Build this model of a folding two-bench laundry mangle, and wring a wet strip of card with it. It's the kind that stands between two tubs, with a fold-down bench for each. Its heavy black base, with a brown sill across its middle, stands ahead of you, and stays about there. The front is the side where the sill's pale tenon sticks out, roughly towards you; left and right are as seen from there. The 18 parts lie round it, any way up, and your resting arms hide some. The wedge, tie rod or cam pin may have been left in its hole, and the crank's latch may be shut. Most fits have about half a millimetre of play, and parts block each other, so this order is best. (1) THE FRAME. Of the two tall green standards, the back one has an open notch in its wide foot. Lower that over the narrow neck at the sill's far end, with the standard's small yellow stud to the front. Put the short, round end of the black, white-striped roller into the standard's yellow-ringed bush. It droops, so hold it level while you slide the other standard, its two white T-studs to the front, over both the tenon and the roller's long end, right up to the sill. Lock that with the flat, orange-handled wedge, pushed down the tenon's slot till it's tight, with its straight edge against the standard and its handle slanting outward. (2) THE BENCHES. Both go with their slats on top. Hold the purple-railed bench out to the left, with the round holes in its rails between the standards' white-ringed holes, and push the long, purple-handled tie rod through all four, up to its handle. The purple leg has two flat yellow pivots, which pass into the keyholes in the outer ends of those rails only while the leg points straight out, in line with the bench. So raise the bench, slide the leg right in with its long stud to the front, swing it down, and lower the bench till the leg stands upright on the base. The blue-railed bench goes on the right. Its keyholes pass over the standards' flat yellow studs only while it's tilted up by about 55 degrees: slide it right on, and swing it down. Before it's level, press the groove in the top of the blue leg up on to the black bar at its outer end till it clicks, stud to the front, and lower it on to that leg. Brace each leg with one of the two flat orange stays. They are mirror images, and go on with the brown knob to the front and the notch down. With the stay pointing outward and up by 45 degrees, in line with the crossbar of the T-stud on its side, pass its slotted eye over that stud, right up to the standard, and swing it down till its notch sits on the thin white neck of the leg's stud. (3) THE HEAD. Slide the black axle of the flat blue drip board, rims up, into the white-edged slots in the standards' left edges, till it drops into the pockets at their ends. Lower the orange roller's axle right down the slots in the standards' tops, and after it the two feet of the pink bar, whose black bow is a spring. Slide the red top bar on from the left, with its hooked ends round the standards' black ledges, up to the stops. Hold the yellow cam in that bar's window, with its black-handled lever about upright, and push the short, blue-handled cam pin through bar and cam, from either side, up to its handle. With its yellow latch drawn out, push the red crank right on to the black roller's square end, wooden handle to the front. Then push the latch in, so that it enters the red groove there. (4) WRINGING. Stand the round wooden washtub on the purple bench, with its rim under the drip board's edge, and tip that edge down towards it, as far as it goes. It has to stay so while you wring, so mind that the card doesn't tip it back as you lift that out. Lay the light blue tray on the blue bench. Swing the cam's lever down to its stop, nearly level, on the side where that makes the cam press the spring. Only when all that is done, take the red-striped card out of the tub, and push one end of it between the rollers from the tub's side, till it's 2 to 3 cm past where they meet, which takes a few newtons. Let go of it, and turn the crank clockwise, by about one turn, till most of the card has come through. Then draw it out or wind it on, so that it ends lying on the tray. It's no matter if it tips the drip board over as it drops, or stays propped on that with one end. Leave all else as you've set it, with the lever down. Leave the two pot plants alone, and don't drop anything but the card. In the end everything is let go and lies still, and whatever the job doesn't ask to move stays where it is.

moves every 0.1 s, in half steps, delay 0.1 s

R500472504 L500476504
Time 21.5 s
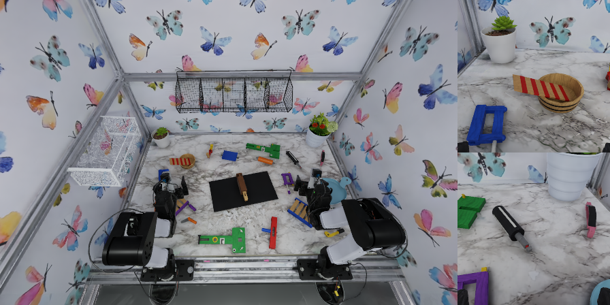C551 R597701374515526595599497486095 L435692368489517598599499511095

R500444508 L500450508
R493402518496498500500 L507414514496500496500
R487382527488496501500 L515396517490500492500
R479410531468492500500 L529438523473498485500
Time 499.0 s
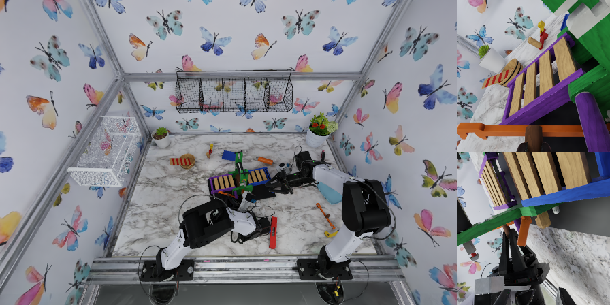C551 R543695355414551499549583473034 L499703350463516592567573514011

L498504504
L496504510
L493504514
L497502514
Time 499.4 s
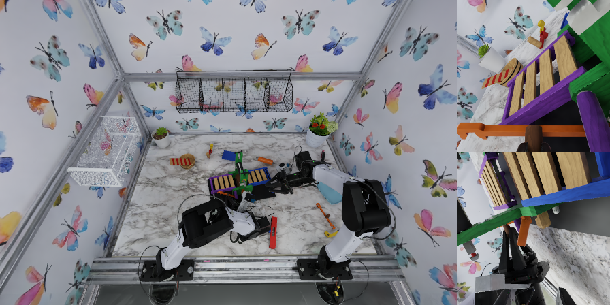C551 R543695355414551499549583473034 L499703350464516592567573514011

L499502512
L500502510
L500504510500496494490
L498502510500496494490
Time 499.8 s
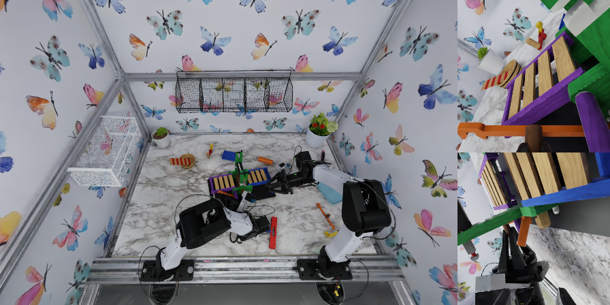C551 R543695355414551499549583473034 L499703350465516592566574512011

L498502510500496494490
L498502510500496494490
L498502508500496494490
L498500508
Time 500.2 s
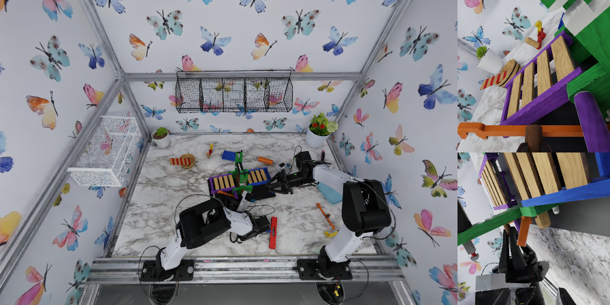C551 R543695355414551499549583473034 L499704350465517592567573512011

L498500508
L502498500502498496490
L504494492
L507492486
L509492482
L511498480
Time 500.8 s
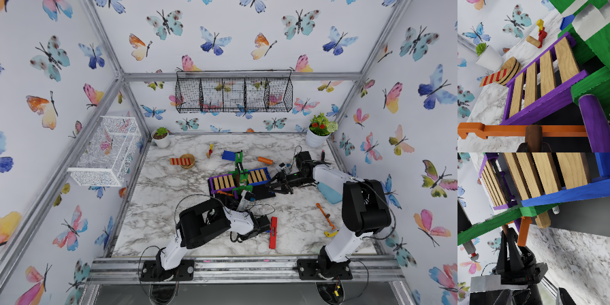C551 R543695355414551499549583473034 L499702350463518591569571514011

L505506488502502508490
L502510496500502510490
L502510500500502510490
L504510498500504510490
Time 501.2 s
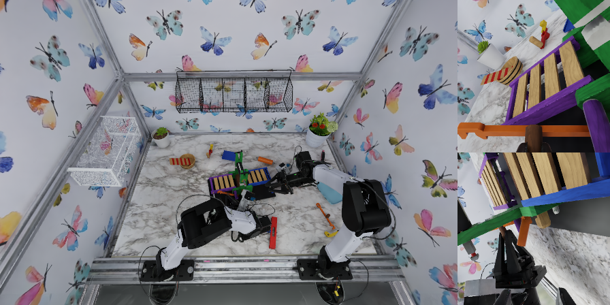C551 R543695355414551499549583473034 L499701350463518591571569516011

L504510498500504510490
L502510496500504510490
L502508496500504510490
L500508496500502510490
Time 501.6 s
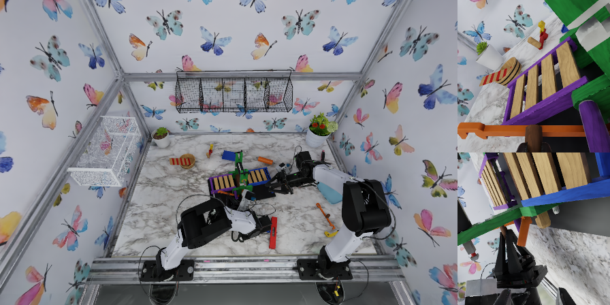C551 R543695355414551499549583473034 L500701350463518591571569515011

L500506496500502510490
L500506496500502510490
L500506496500502508490
L502504496500502506490
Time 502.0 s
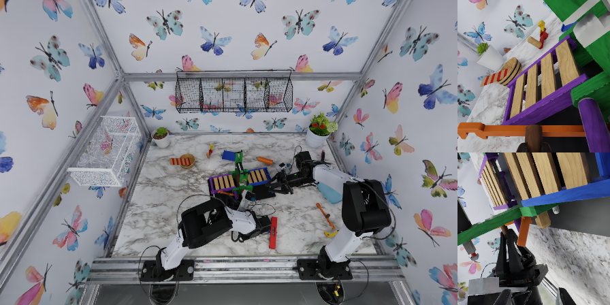C551 R543695355414551499549583473034 L499702350463517591569571515011

hold
hold
hold
hold
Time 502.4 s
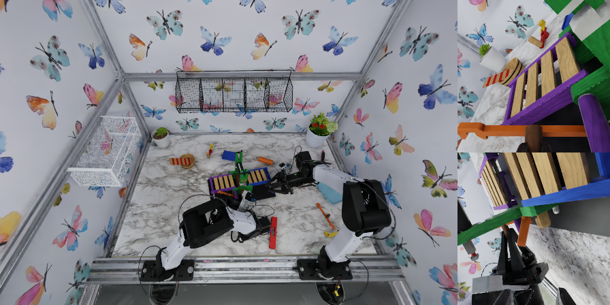C551 R543695355414551499549583473034 L499702350463516591567573514011

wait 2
L504502500502502498490
L504506500502504498490
L504506500
L500506500
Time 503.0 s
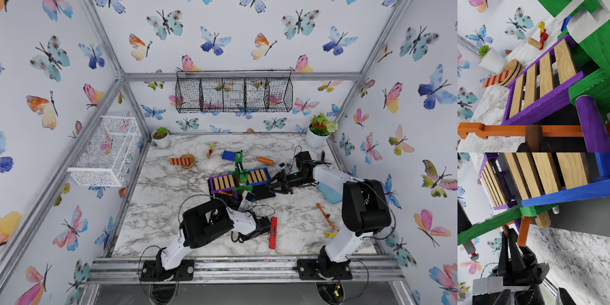C551 R543695355414551499549583473034 L500703350463516592567572514011

hold
hold
hold
L496500498
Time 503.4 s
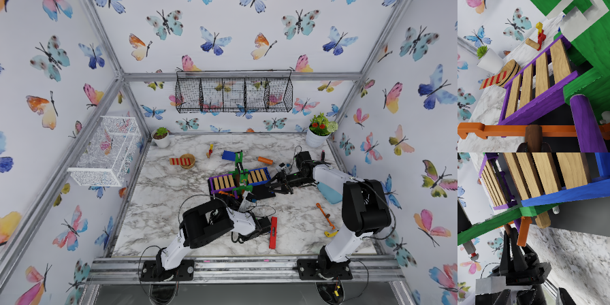C551 R543695355414551499549583473034 L500703350464516592568572514011

L496498498
L500496500
L500494500
L500494500
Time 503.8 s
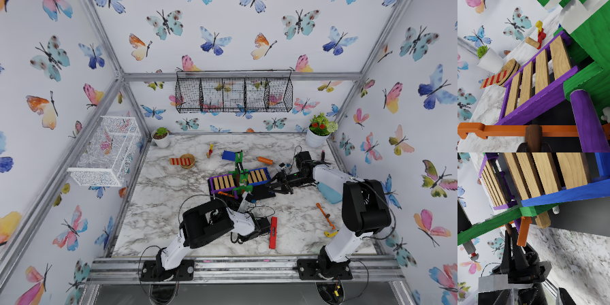C551 R543695355414551499549583473034 L499704350464516592567573514011

L500494500
L500494500
L500494500
hold
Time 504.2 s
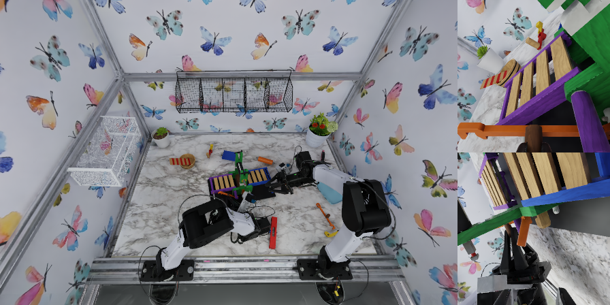C551 R543695355414551499549583473034 L500704350464516592567573514011

hold
hold
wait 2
L500500504
L500500508498498500490
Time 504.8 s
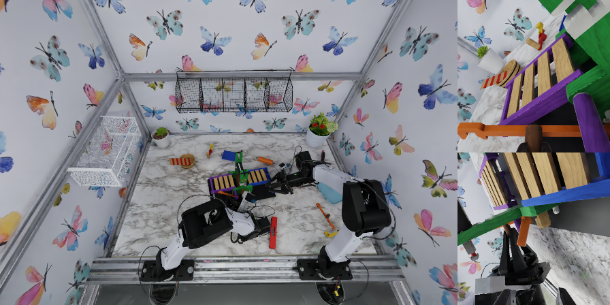C551 R543695355414551499549583473034 L500703350464516592568572514011

L500500508
L502500504
L502500504
L502500504
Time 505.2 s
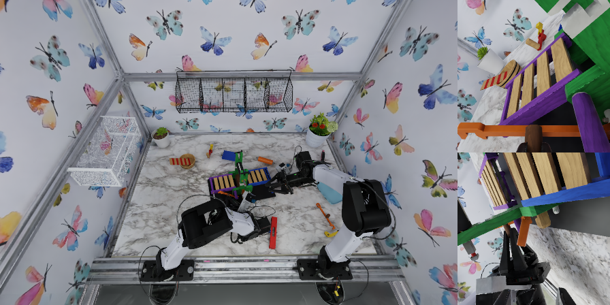C551 R543695355414551499549583473034 L500703350465516592567573513011

L502498504
L502498504
L502498504
hold
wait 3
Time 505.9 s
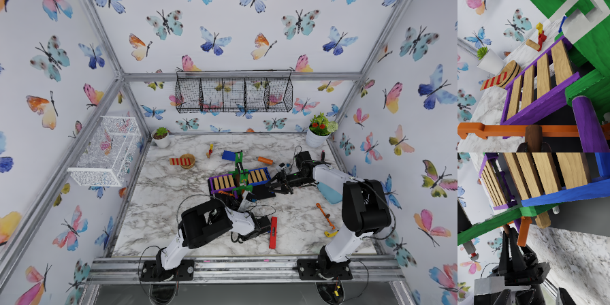C551 R543695355414551499549583473034 L500703350464516592567573514011

hold
L496502502498496498490
L498502500
hold
